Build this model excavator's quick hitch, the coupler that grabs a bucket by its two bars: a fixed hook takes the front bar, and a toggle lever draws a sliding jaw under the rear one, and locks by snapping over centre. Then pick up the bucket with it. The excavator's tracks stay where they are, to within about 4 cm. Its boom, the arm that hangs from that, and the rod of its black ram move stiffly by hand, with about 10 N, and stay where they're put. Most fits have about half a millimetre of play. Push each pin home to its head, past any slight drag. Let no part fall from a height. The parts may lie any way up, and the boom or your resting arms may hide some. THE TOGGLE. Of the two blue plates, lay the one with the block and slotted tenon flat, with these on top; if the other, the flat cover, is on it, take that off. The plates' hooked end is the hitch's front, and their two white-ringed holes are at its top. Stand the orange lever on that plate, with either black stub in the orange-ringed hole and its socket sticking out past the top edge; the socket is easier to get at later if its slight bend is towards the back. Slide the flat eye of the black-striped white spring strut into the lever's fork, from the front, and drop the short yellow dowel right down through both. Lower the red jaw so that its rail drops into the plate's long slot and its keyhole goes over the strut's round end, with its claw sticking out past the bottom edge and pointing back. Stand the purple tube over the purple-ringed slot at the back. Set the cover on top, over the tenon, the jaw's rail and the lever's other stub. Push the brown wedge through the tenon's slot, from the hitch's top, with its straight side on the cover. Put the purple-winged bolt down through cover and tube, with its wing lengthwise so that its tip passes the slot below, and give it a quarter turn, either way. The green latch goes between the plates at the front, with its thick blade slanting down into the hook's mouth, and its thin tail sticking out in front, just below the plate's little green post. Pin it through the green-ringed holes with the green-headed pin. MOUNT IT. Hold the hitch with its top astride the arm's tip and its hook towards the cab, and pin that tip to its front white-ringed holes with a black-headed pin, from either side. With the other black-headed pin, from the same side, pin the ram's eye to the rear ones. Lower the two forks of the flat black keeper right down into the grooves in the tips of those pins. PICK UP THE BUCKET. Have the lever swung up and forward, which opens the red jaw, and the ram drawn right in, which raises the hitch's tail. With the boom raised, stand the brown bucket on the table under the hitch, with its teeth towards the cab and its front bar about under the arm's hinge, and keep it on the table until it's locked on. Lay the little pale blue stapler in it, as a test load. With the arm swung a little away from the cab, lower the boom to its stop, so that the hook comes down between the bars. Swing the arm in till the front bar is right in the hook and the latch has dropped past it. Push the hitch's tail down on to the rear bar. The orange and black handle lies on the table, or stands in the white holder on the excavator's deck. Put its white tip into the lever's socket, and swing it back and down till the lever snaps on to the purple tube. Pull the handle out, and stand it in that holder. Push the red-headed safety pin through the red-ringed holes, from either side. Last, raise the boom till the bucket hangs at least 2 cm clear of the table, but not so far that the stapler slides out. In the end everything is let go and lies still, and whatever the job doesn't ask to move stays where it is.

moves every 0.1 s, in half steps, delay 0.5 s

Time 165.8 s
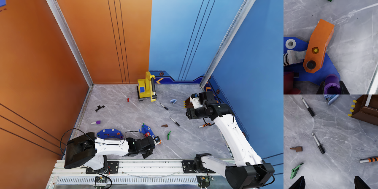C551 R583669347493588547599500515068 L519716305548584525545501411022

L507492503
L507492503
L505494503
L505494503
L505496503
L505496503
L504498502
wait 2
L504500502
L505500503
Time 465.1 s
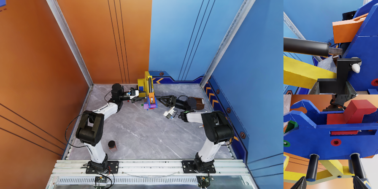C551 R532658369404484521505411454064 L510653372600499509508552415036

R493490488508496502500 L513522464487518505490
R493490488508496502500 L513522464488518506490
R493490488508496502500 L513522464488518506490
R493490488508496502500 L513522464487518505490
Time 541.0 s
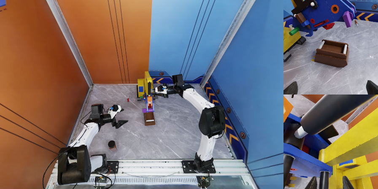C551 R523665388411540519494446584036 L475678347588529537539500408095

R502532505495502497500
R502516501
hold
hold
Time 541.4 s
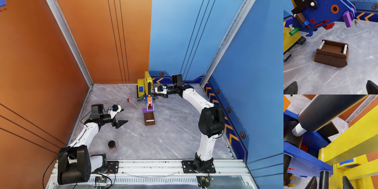C551 R523666389411541520494447584036 L475678347588529537539500408095

hold
hold
hold
hold
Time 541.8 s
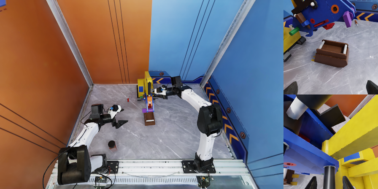C551 R523671390412543519494450586036 L475678347588529537539500408095

hold
R500496500
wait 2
R500496500500500500464
R500496500500500500464
R500496500500500500485
R500496500500500500487
R500496500500500500487
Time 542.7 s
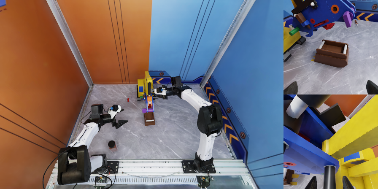C551 R523672390412543519494449586036 L475678347588529537539500408095

R500496500500500500487
R494504480490494502490
R489512459479490503490
R486516433470486503490
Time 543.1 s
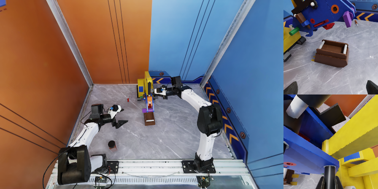C551 R523672390412543519494450586014 L475678347588529537539500408095

R481522406460482505490
R483518401462480504490
R484516395464480505490
R485516388465480503490
R486514382462478504490
R484506377462476506490
R481498373461474508490
R482496371463474509490
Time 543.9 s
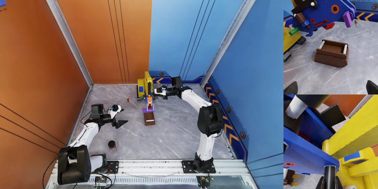C551 R523672390412543520495450587014 L475678347588529537539500408095

R482496371463474509490
R482494371463474509490
R483492374463474509490
R482496380463474509490
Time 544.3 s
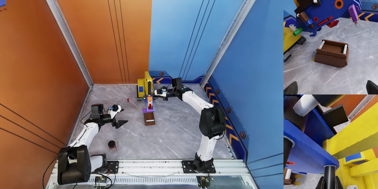C551 R524671386412543521496449586014 L475678347588529537539500408095

R481498387463474509490
R480500393463474509490
R480500395463474509490
R484498417472480507490
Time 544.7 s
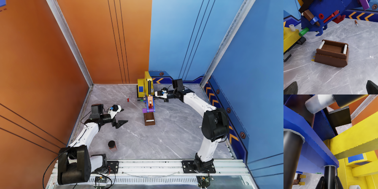C551 R524670382412543521496449586014 L475678347588529537539500408095

R490494438482486505490
R498490459490492502490
R501486479500498500490
R501486479
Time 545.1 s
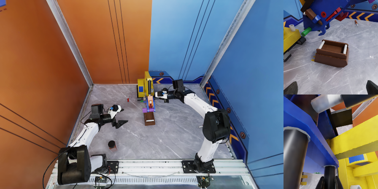C551 R524669381412543521496448586014 L475678347588529537539500408095

R501488476
R501488476
R501488476
R501488476
R501488476
R501490476495496502490
R501490476495496502490
R501490476495494502490
R501490476494494504490
R501488476494494504490
R501488476494494504490
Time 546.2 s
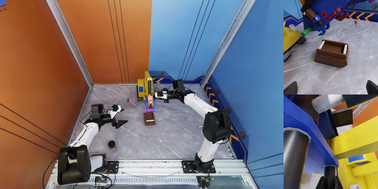C551 R524669381413544522496447585014 L475678347588529537539500408095

R501488476494494504490
R493500468488492503490
R488510461483488503490
R482514440473484505490
R477516423465478508490
R476516398458474509490
R472516373450468512490
R475514368450468512490
R476514366450468512490
R481536382447474504490
R488558396445480498490
R493578408444486493490
R501596414440490487490
R510622414438496481490
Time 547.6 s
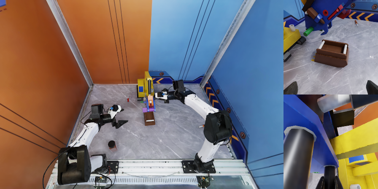C551 R524669379413543523496447585014 L475678347588529537539500408095

R518646416439500475490
R519654409439500475490
R519650409441500476490
R523648420446502474490
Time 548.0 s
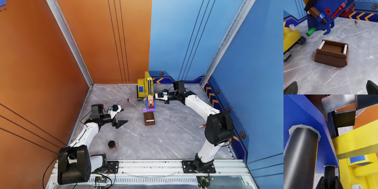C551 R524669378413544522496448585014 L475678347588529537539500408095

R527646429452506475490
R526644428452504475490
R527648426452504475490
R527638429450504476490
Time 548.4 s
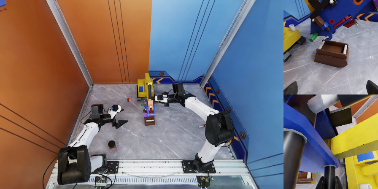C551 R525675375413545520495451587014 L475678347588529537539500408095

R526628433448504475490
R527618435448504475490
R527614435448504475490
R520592450459504480490
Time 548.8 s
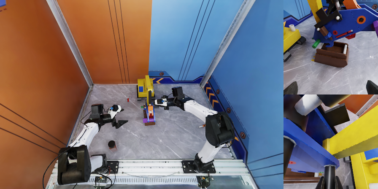C551 R525681372414546521495451587014 L475678347588529537539500408095

R516570463469502485490
R511546477478502490490
R506524487489502495490
R501500498500500500490
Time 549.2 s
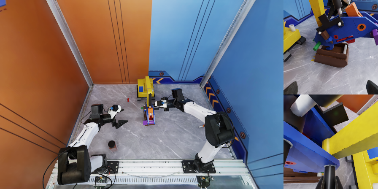C551 R525683372414546521495450586014 L475678347588529537539500408095

R498476508509500504490
R499480506507500503490
R499480506507500503490
R499482506507500503490
R500482504507500503490
R500482504507500503490
R500482504507500503490
R497482505507498503490
R498482504507498503490
R498482504507498503490
R496482503507498503490
R496484503505498503490
R496484503505498504490
R496484503505498504490
R496484503505498504490
R496484503505498504490
R496484503505498504490
R496486503
R496486503
R496486503
R496486503
R496486503
R496486503
R496486503
R496488503
R496488503
R496488503
R496488503
R497488501
R497488501
R497488501
R497488501
R497490501
R497490501
R497490501
R497492501
R497494501
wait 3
R504528491489502495490
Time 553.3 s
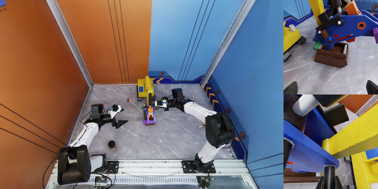C551 R525682372414545522495448586014 L475678347588529537539500408095

R512556484479504488490
R517582473468506483490
R524608463458508476490
R532640447448510470490
R540672430438512463490
R541680429440510464490
R544686428440510462490
R544694426439512462490
R545702424435512460490
R545702424433512459490
R545700424430512457490
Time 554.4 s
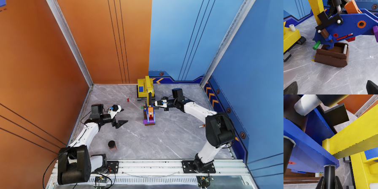C551 R525682372413544523496448585014 L475678347588529537539500408095

R544678450442516459490
R542656478456520463490
R543630503472524466490
R540604528485528471490
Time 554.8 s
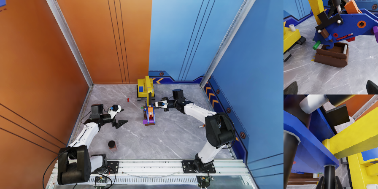C551 R525682372412540524497444583014 L475678347588529537539500408095

R538576554499530475490
R538546583513534477490
R538546587513534477490
R537544593512534479490
R538534605517534479490
R538522616520536481490
R538524616520536481490
R538528611516536481490
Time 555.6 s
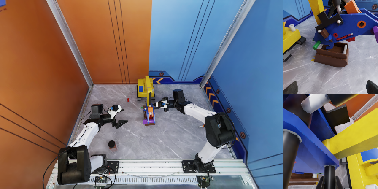C551 R525682372411540524497443582014 L475678347588529537539500408095

R539538608512536479490
R538544605510536480490
R540548597508536479490
R540552588505536480490
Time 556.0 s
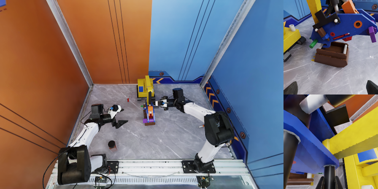C551 R525680375411539525497440580014 L475678347588529537539500408095

R541554582503536479490
R542556580503536479490
R533560565498530481490
R525564550491524482490
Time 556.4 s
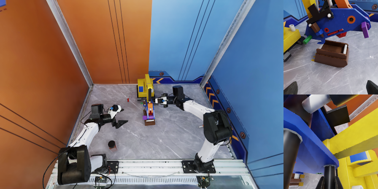C551 R524678380411537527497437578014 L475678347588529537539500408095

R518568531485518484490
R512570512479514483490
R506574496474508485490
R500576482468504487490
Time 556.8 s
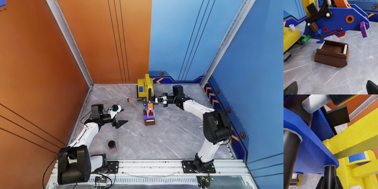C551 R524677381411536527497437577014 L475678347588529537539500408095

R502576483468504487490
R501576485470504488490
R501576485470504488490
R502576486470504488490
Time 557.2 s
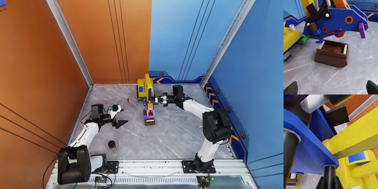C551 R524677381411536527497437577014 L475678347588529537539500408095

R501576485471504486490
R501576485471504486490
R504574487471504486490
R506574487473504487490
R506572487473506487490
R506570487476506486490
R506570487476506486490
R506570487476508484490
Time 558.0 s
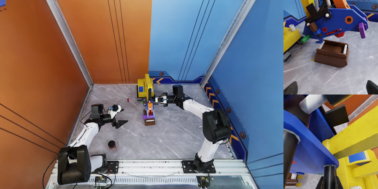C551 R524677381410536526497438578014 L475678347588529537539500408096

R506570487476508484490
R506570487476508484490
R506572487476508484490
R506570487476508484490
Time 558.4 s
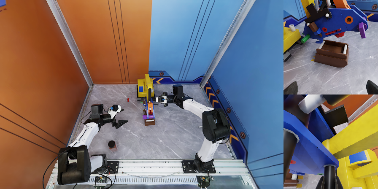C551 R524677381410536525497439579014 L475678347588529537539500408096

R506570487476508484490
R506570487476508484490
R500500500500500500490
hold
hold
hold
hold
R500500500
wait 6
R493504481493494501490
R487508463485488504490
R482512445480482506490
R477514429472474509490
R474516401464468510490
R471516375457462511490
R473516367459464511490
R475516362459464511490
R477514354460464510490
R478514347458464509490
R476516355458464509490
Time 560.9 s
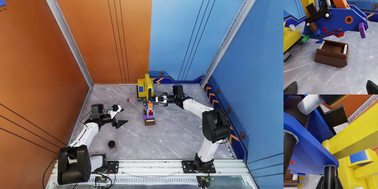C551 R524677381410536524498440580014 L475678347588529537539500408096

R476518364458464509490
R475518372458464509490
R476520375458464509490
R478518389463468507490
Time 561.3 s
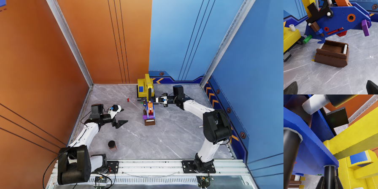C551 R524677379409535524498439579014 L475678347588529537539500408096

R480516404471474506490
R484514417476478504490
R487514430481482502490
R490510442487488500490
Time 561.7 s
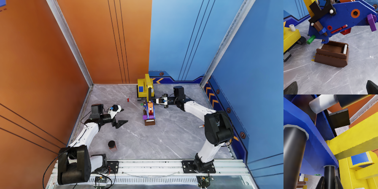C551 R524676377409534524498439580014 L475678347588529537539500408096

R495508455491492500490
R500504469496496498490
R504502482502502496490
R502502481
R502502481
R502502481
R502502481
R502502481
R502502481
R502502481
R502502481
R502502481494500499490
R502502481492498498490
R502502481492498498490
R502502481492498498490
R502502481492498498490
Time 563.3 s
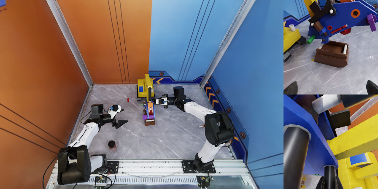C551 R524676377410534526498437577014 L475678347588529537539500408096

R496506476489494499490
R490510471488490503490
R486514455480484504490
R483520443476480504490
R479522428469476505490
R477526414463470507490
R474528392456466508490
R474530370451462510490
R480550380447468504490
R488568395445476498490
R493588412444482493490
R501606420440488487490
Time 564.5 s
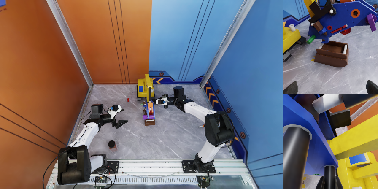C551 R524676377410534527499436577014 L475678347588529537539500408096

R509634420438494481490
R520664421434500475490
R520674416434500475490
R520678412433500474490
